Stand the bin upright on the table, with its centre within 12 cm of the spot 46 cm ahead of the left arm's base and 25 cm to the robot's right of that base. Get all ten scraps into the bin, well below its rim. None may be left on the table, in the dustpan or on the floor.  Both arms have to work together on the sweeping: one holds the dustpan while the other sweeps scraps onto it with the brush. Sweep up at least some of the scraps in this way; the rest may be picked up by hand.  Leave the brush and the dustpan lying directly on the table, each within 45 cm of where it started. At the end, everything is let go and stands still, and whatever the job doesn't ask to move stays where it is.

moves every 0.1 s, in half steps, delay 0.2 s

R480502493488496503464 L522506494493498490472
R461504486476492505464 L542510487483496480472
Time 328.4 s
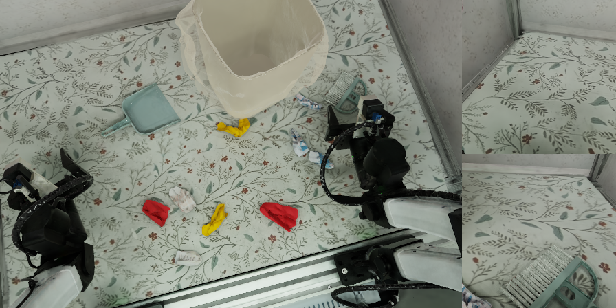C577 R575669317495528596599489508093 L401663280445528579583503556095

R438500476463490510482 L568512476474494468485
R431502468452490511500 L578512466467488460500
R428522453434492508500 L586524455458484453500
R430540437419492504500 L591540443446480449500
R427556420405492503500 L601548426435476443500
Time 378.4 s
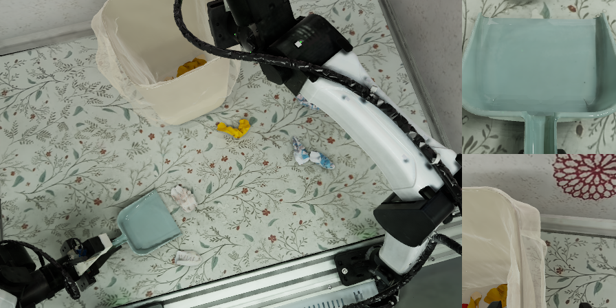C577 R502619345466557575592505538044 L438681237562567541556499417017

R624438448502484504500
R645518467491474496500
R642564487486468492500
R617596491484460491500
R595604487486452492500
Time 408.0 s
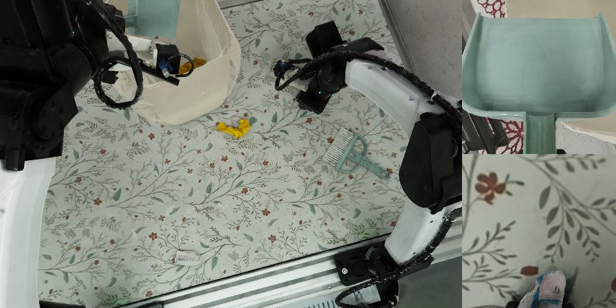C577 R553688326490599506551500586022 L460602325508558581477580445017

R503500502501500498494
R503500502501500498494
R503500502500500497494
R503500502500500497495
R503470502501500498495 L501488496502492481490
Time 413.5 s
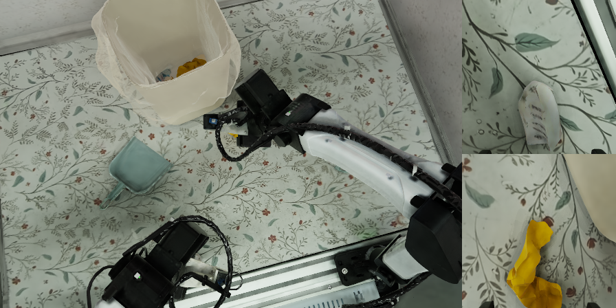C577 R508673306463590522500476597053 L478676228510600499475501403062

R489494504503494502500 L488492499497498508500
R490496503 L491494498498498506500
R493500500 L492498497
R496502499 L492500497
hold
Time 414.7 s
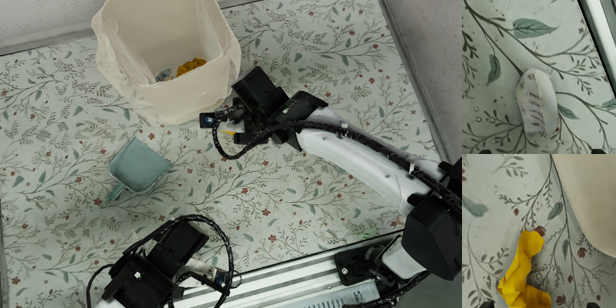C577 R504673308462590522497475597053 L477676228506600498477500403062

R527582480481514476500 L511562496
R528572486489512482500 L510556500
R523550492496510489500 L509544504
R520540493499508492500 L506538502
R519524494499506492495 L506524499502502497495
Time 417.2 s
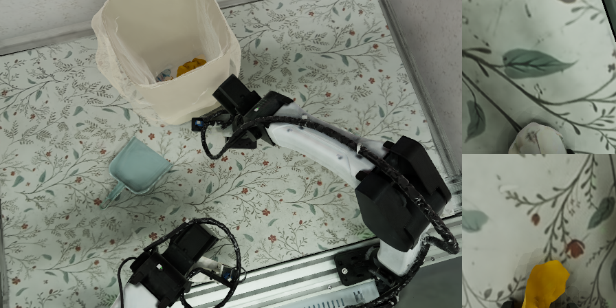C577 R504687306474596514501485599029 L479688228506600499477500403024

L497502498500500500494
L497502498499500502495
L496474499500500500495
L493446502500498500507
L495394526506488492500
L502348557515476484500
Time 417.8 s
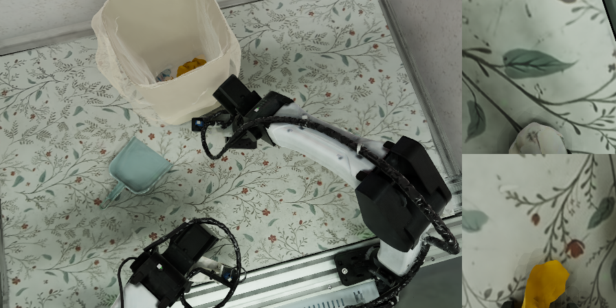C577 R504687306474596515501485599029 L478687227505600498477499403023

L504330588523460472500
L497336593524450468500
L493346592519446464500
L493346595519444462500
L499342602522444457500
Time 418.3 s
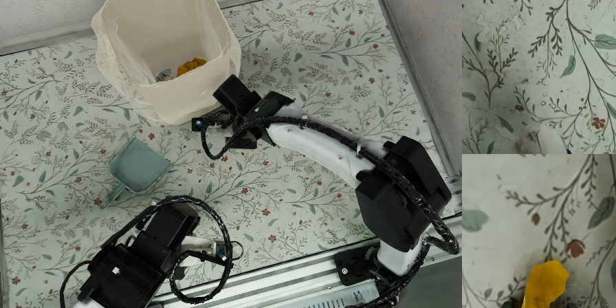C577 R504687306474596515501485599029 L478660244517597516503516401023

L503344605524446455500
L504348608522446454500
L506344612525446454500
L503340615529444452500
L499336617532444451500
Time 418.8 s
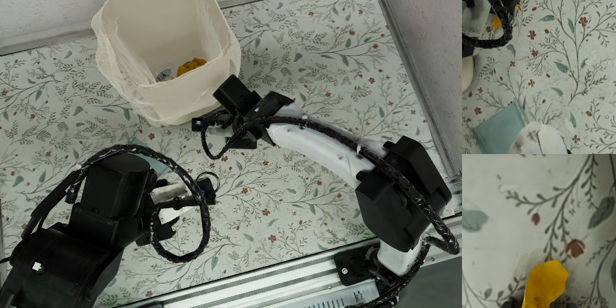C577 R504687306474596515501485599029 L477635264528589537539525411023

L495336626537442448500
L491332636541440446500
L485344649544438445500
L480352663547436445500
L473380675548436443500
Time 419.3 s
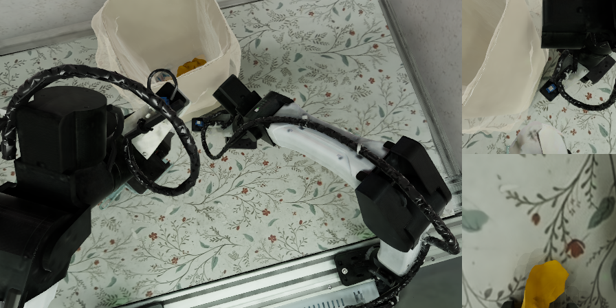C577 R504687306474596514501485599029 L477612287531574560573522435023

L469398684548436443500
L471434668540446453500
L477454650534456461500
R506470495 L485478614528472473500
R513442490 L491490591522482484500
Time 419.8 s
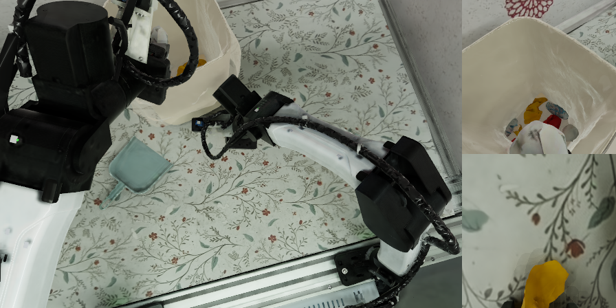C577 R504687306474596514501485599029 L474610322521558578596504471023

R513386482504504508500 L493484570520490490500
R506338482510508520500 L494478558518492493500
R494304478516512535500 L492452544522494494500
R486298472516518545500 L490430533525496494500
R477306470511522551500 L489418524528496493540
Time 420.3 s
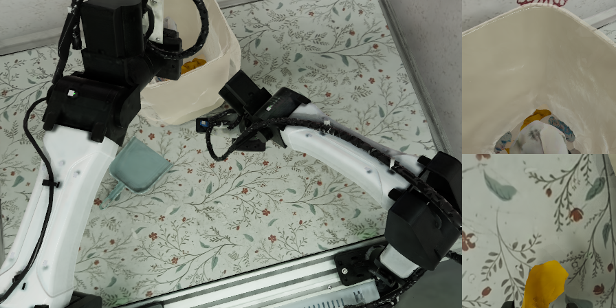C577 R509669301472595517503484599029 L475624332518562577597499478022

R473316470507522553500 L489416522528496493540
R460316483507524558500 L484410495518496496523
R450302500511526561500 L478402469510498500500
R439290524514530568500 L461394416495496504500
R436288542517532570500 L446396369481494506500
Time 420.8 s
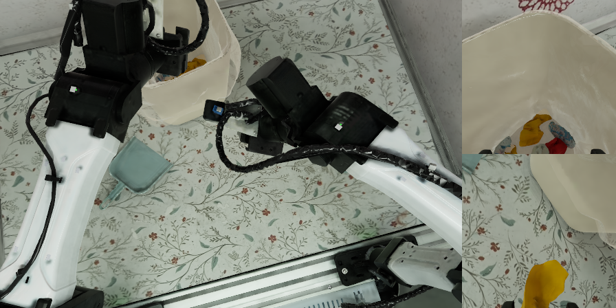C577 R508638296454584528520479596029 L475621333518560578598499478062

R425300569516536575500 L412408341479484504500
R416310592519540577500 L386424336485476504500
R398348629518542579500 L363468347490466503500
R389386654517544578500 L355506366494462501500
R389438657513540570500 L355524386497460500500
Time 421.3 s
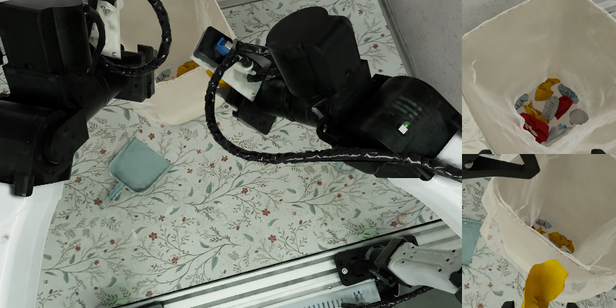C577 R497603306434557548549485586028 L459607308509569572599499488062

R396462652513534562500 L357516400504460501500
R415482626511526548500 L366500412513462502500
R427488603512518537500 L374492415518466503500
R445482576514512528500 L403484437518474503500
R454476561515508524500 L430480457515482504500
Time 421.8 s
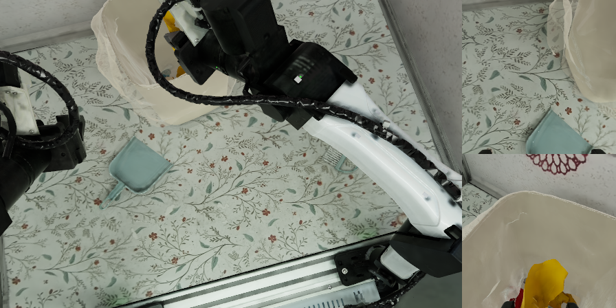C577 R479613329434548558566498575028 L429618284489575566599499517062

R466458545515506524500 L466476485514496505500
R476444535516504525500 L488478496512502504500
R481436528518504523540 L499476502512504504500
R482434527518504523540 L500474503512504504500
R484436528516504522522 L500474500512504504500
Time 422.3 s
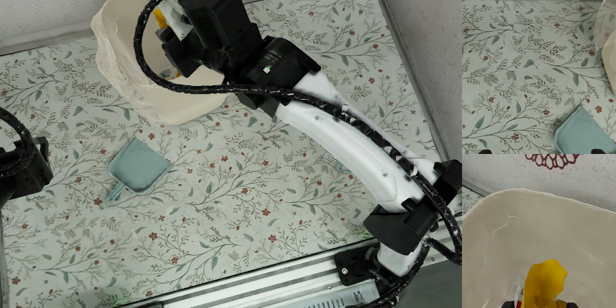C577 R475618333435548559567499574046 L420618279483573566596499527062

R482438527516502522500 L500474500512504504500
R485446524516502519500 L500476500509504504500
R490464520512502514500 L499484502506502502500
R492478514507502510500 L498494503
R494486508505500506500
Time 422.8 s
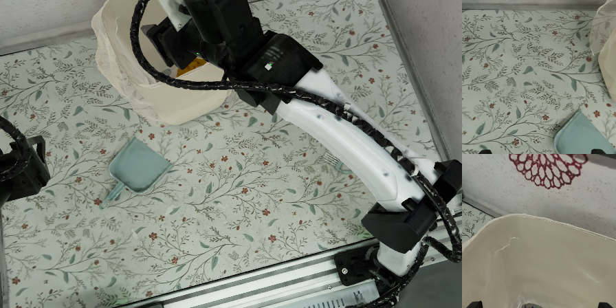C577 R474612335433541562568500574067 L421615278483570569597499525062

R498490503
R499492502
R500496500
hold
hold
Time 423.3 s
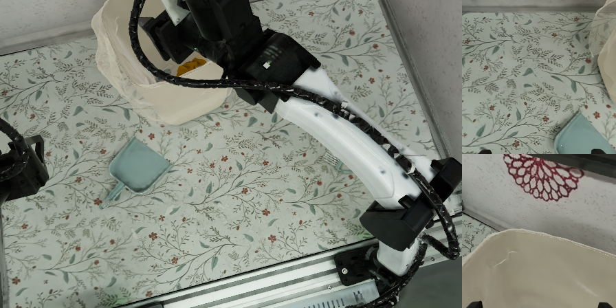C577 R473610336432537563568501573067 L420615279483570570597499525062

hold
hold
hold
hold
hold
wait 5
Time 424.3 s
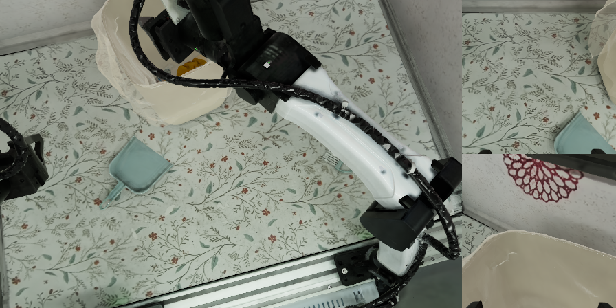C577 R473610336432537563568501573067 L420615279483570570597499525062

hold
hold
hold
hold
hold
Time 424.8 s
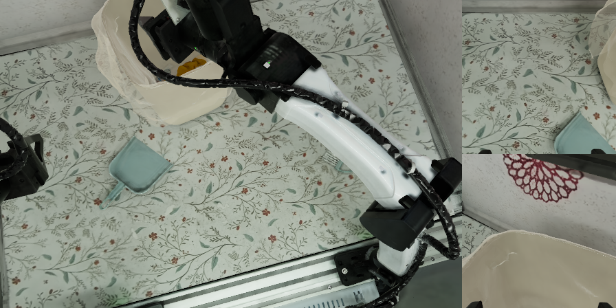C577 R473610336432537563568501573067 L420615279483570570597499525062

done
